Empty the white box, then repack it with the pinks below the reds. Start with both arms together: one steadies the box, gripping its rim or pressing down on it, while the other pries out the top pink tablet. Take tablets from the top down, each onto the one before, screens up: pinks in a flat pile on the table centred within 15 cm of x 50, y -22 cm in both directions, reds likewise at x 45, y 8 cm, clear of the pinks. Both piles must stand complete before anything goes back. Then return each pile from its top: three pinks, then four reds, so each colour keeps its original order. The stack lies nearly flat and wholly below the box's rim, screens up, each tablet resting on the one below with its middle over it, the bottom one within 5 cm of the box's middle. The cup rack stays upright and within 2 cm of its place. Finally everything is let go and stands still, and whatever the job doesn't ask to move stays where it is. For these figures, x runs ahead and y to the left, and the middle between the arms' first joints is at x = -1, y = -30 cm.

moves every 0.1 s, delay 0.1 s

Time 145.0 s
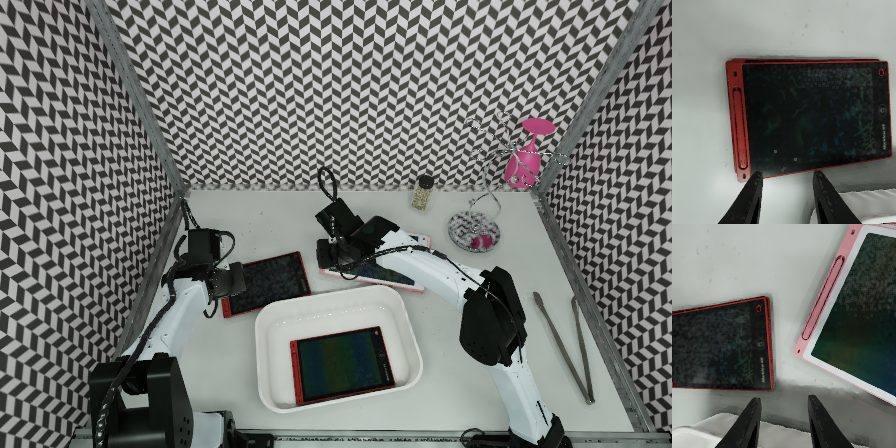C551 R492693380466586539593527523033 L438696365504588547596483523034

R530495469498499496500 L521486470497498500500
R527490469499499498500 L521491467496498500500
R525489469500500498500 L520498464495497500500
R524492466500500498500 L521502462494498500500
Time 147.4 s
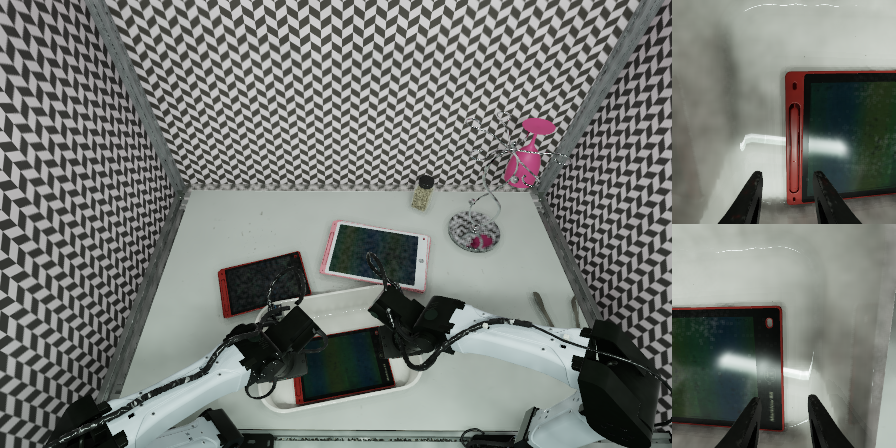C551 R530707333486596526598510518033 L472708322505596526598490517034

R497514502 L500506506504498499500
R498514502 L500505506503498499500
R498514502 L499505505503498500500
R498514502 L499507505502498500500
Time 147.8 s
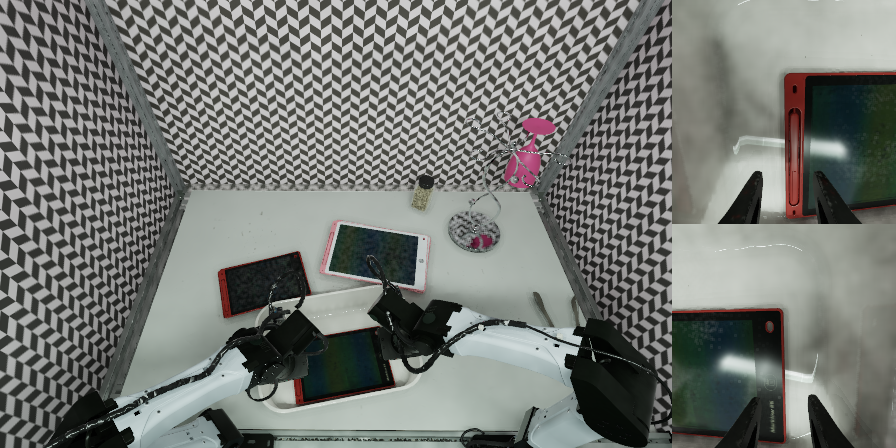C551 R529710333485595526598511518033 L473711322506596528598489517034

R499515501 L498507504502498500500
R499511501 L498504504502498500500
R499509501 L499500504502498500500
R499506501 L499498504502498500500
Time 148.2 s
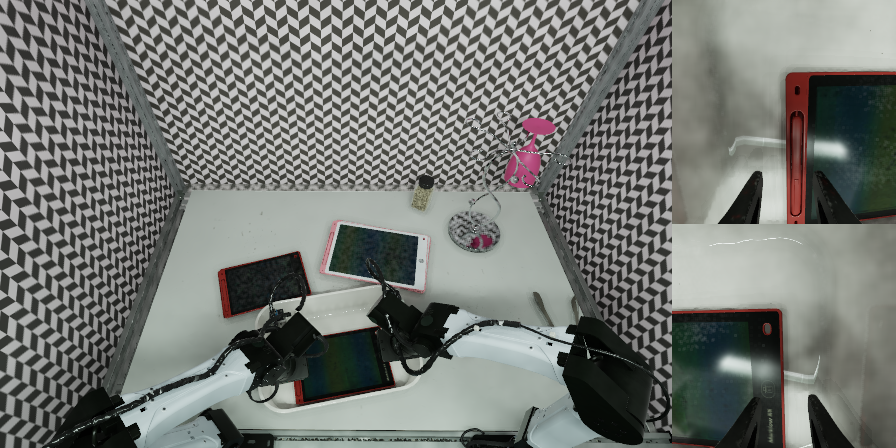C551 R529712333485595526598511518033 L473713322506596528598489517034

R500506501 L498498504
R500506500 L498498504502498500500
R501507500 L498498504502498500500
R501506500 L498498503
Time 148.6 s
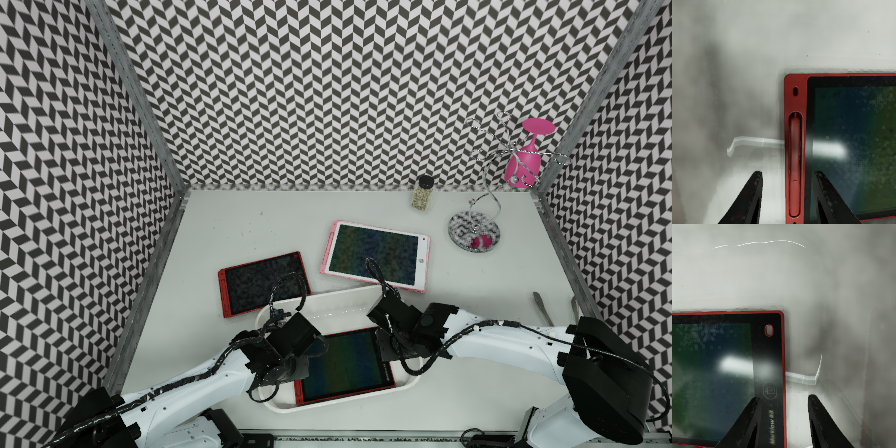C551 R529712334484595527598511518033 L473713323506596528598489517034

R501507500 L497498503
R501507500 L497498503
R501507500 L497499503
R501506500 L498498503
R501506500 L497498502
R501505500 L497499502
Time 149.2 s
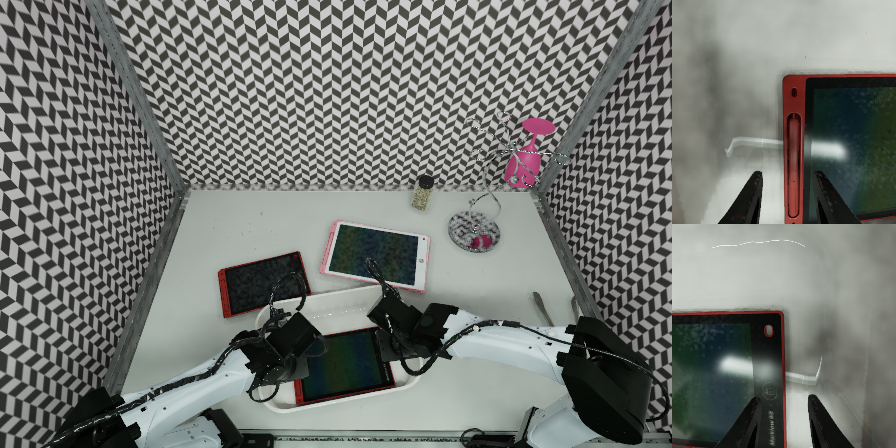C551 R529713334484595527598511518033 L473713323507596528598488517034

R500504500 L497499502
R500504500 L497499503
R500504500 L497498503
R500503500 L497498503
R501503500 L497498502
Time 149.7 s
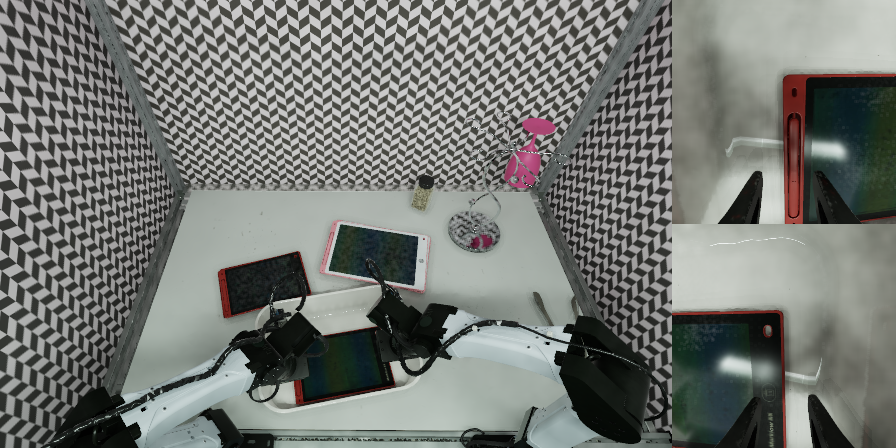C551 R529713334484595527598511518033 L473713323507596528598488517034

R501503500 L497498502
R501503500 L497498503
R500503500 L497498503
R500502500 L497498503
R501502500 L497498502
L497498502
L497498502
R500503500 L497500502
R500504499 L497501502
R499508499 L498504501
R498511498 L498507501
R497514498 L499510501
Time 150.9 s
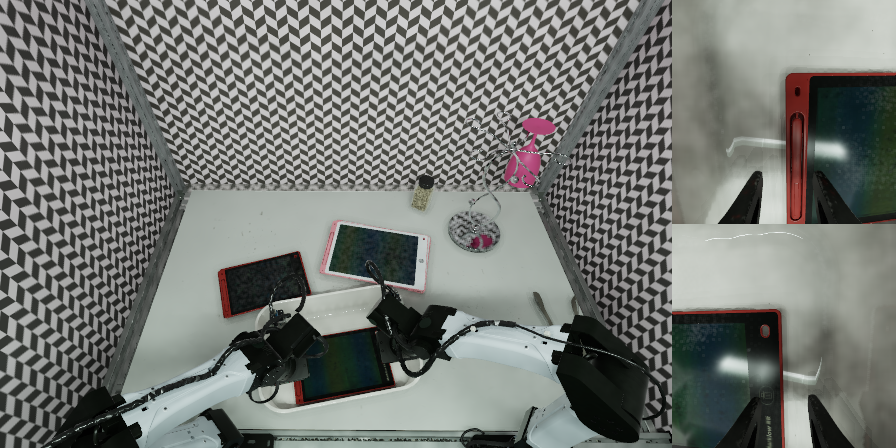C551 R529715334485595527598511517033 L473714322506596528598489517034

R497514497 L499511501
R497511497 L501508501
R497508498 L502505503
R496505498 L505502504502498499500
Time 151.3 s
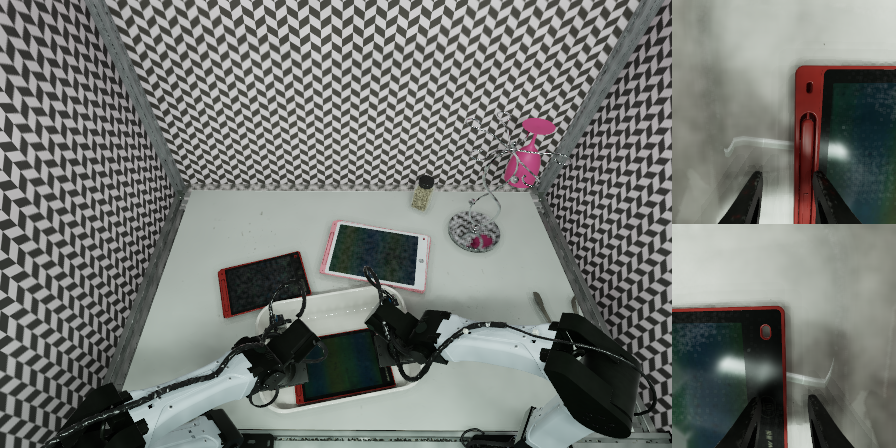C551 R528718333484595527598511518033 L472718321506596528598489517034

R495505498500499501500 L506500505502498499500
R493504497 L508499505
R490504496 L512499506
R488503496498499501500 L516498507502499497500
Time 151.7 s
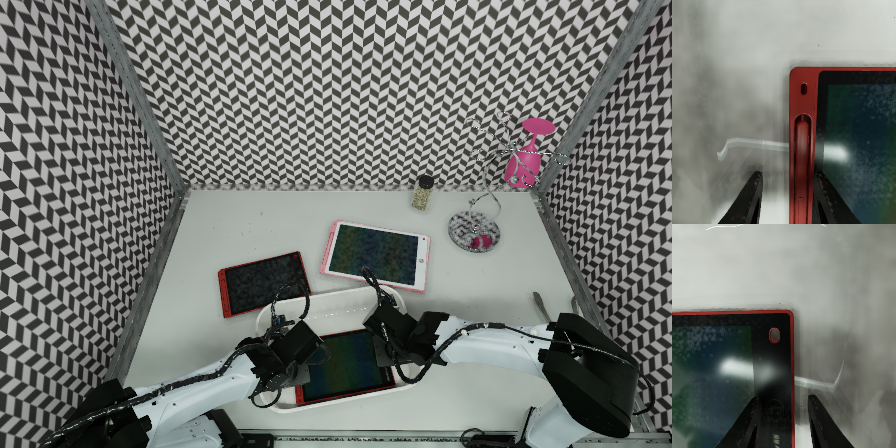C551 R526718333483594528598512518033 L473718322505596529598489517034

R486503496 L517497507502499496500
R483501496498499504500 L519495508502499494500
R480499496498498506500 L523493510503499491500
R476495496498497509500 L527489512504500488500
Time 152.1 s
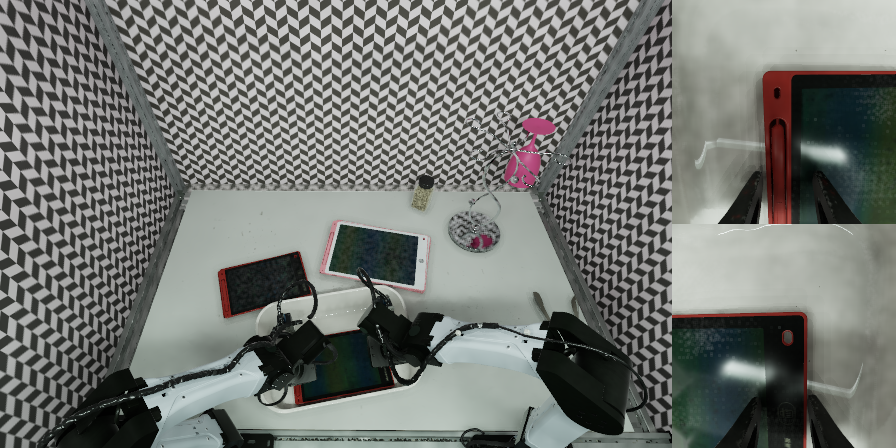C551 R524718333482594529598513518033 L476718323505595530598489517034

R471491497498496513500 L533485514505501484500
R468487497498495515500 L535481516506501481500
R465484497498494518500 L538478517507502478500
R466477497498494519500 L537471517507502477500
R467469497497494521500 L536465515507503476500
R469456496497494521500 L534453514507503476500
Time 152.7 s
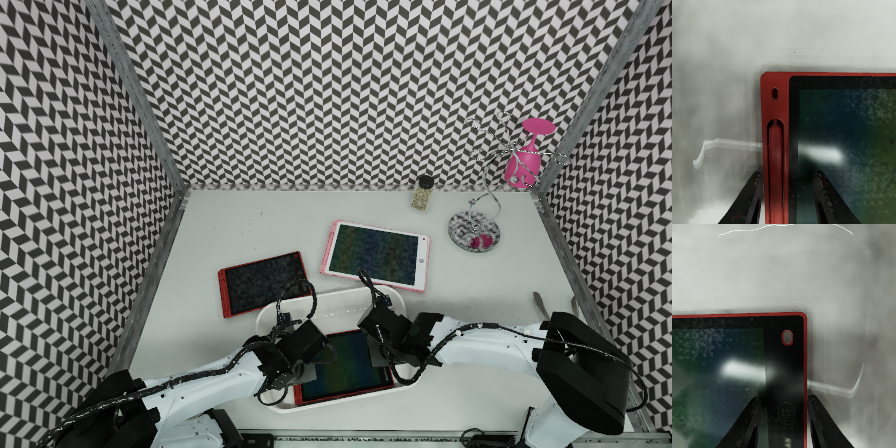C551 R524718333482594529598514517033 L476717323507595531597486518034

R470443495498493522500 L531445512507504478500
R470431495498493521500 L529435511506504480500
R469423497498493520500 L527428510505504482500
R467437497499493519500 L525443508504504484500
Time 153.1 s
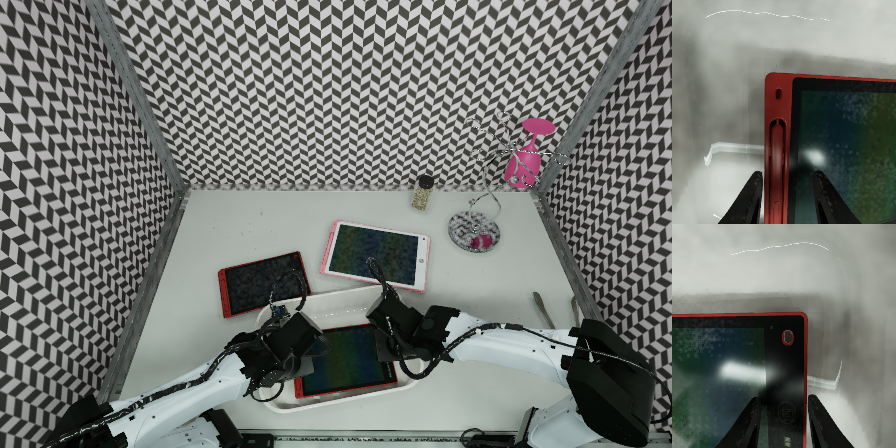C551 R525709333478594527597519515033 L477707324515593534596478519034

R467441497498492518500 L523447509503505485500
R467442497498491517500 L521448510503506485500
R463442510499491518500 L516448522504505485500
R461446520500491518500 L512452532506505486500
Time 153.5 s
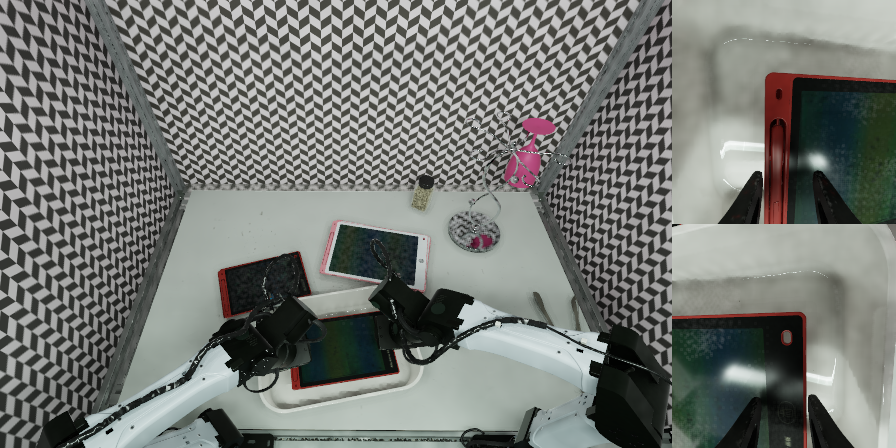C551 R524697335475593527597522515033 L476695326516593534595476520034

R458462527500490517500 L509466539506506487500
R456476530500489515500 L508476543506508489500
R460484523500489513500 L511481537507509489500
R460483527501490513500 L511480541509509489500
